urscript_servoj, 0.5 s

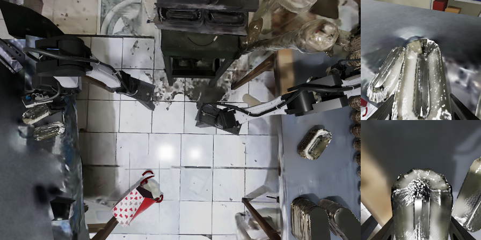R joints -55 126 103 -64 -8 -48, 273 -578 55, 17 3 -98, -12 -99 -5, 67. L joints 114 101 26 42 -24 -13, -219 550 36, -69 54 -49, 62 78 -2, 67. Camera -122 -42 860, 7 0 -100, 34 -94 3
servoj([-0.9600, 2.2006, 1.8017, -1.1083, -0.1470, -0.8310]) # right
rq_move(70) # right
servoj([1.9921, 1.7546, 0.4470, 0.7276, -0.4145, -0.2292]) # left
rq_move(68) # left

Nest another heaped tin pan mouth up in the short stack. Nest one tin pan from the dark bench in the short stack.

servoj([-0.9597, 2.1664, 1.8178, -1.1058, -0.1435, -0.8312]) # right
rq_move(183) # right
servoj([1.9894, 1.7360, 0.4567, 0.7213, -0.4150, -0.2337]) # left
rq_move(181) # left
